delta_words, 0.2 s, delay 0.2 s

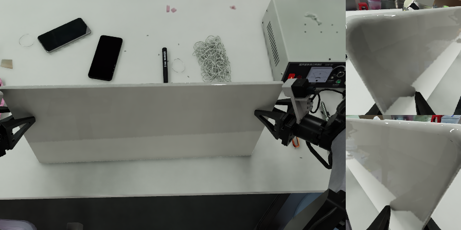R 261 650 341, -72 36 59, 67 14 73, 37. L -294 653 307, 66 35 67, 74 -15 -65, 37. Camera 856, 6 90 44, 100 -6 0

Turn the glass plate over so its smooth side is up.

R left 39 up 2 away 50 tipnear 16 ccw 3 tipleft 12 close 4 L right 31 down 2 away 58 tipnear 16 cw 2 tipright 13 close 4
